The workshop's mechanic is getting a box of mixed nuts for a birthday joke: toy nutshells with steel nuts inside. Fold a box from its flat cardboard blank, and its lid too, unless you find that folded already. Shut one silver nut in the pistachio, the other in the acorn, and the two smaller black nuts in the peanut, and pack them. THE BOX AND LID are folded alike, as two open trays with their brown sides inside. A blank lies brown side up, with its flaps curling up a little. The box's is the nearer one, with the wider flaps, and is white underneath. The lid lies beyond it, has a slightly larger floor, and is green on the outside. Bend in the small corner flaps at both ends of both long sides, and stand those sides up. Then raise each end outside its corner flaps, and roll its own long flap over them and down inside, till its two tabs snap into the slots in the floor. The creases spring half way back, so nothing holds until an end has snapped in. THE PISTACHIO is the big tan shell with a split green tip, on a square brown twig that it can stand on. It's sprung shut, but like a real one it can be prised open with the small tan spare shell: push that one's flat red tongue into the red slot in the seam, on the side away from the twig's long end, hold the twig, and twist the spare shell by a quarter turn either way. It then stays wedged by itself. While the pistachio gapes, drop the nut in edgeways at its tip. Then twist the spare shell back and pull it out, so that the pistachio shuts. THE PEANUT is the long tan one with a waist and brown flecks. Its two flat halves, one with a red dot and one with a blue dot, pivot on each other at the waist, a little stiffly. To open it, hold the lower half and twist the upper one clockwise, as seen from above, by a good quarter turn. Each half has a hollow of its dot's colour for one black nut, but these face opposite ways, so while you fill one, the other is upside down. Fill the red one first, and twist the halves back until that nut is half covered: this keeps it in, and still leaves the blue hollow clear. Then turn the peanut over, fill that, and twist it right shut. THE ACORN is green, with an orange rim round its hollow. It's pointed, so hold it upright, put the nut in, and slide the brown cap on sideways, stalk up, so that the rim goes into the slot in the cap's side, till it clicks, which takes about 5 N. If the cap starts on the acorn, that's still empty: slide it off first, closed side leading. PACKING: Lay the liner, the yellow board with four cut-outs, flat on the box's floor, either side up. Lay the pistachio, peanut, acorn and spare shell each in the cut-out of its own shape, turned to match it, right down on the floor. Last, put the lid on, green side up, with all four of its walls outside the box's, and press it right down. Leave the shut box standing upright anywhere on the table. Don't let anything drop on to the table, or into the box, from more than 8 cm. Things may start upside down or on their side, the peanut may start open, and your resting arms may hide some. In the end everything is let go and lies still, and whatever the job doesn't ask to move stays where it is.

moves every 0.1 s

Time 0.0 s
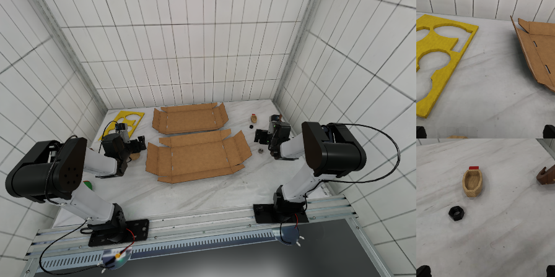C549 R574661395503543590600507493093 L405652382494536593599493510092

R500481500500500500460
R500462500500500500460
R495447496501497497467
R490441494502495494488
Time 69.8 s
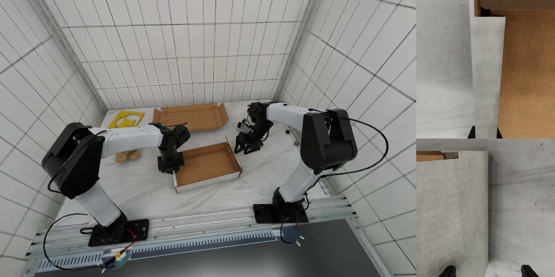C549 R536653357459591494588541522053 L459664340501600501597499523008

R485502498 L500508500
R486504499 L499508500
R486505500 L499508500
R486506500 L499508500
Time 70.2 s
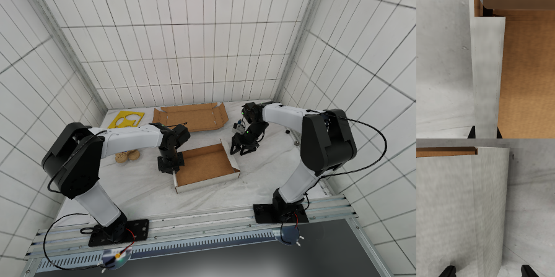C549 R531652355459591493588541522053 L459664340501600501597499523008

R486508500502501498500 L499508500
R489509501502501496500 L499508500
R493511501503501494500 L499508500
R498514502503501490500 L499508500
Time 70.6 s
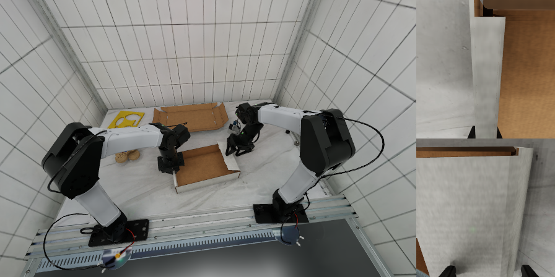C549 R527652354460591493588541522053 L459664340501600501597499523008

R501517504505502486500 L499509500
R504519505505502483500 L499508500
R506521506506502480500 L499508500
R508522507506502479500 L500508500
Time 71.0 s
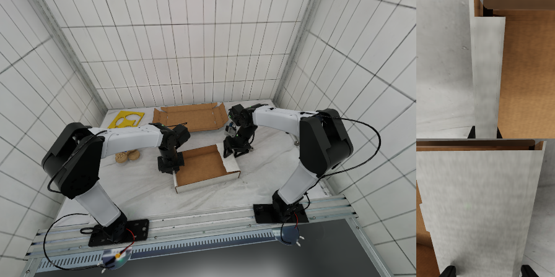C549 R525654352470595496592530524053 L459664340501600501597499523008

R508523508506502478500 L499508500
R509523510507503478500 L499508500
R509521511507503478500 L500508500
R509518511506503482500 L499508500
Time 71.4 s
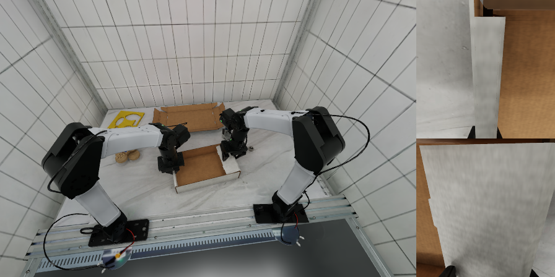C549 R524658352485599499596515526053 L459664340501600501597499523008

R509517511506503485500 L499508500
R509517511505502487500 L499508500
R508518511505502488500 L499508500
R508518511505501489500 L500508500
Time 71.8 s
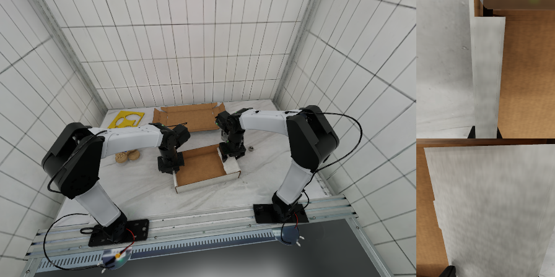C549 R524661352492600500597507525053 L459664340501600501597499523008

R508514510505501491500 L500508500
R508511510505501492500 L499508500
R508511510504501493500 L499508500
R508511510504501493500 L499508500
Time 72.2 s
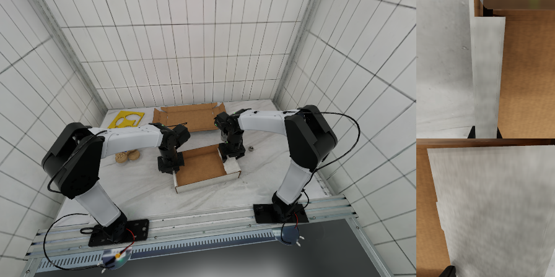C549 R524661352494600501597506524053 L459664340501600501597499523008

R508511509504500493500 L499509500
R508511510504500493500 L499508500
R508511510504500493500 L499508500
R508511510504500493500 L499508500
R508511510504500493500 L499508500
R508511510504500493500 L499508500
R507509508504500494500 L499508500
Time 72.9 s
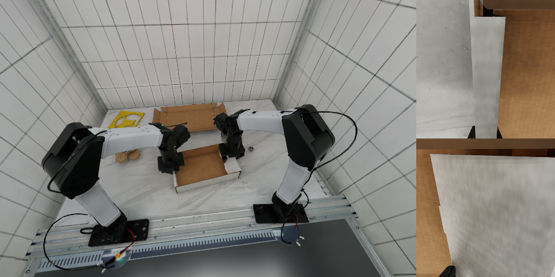C549 R525663353497600502597503524053 L459664340501600501597499523008

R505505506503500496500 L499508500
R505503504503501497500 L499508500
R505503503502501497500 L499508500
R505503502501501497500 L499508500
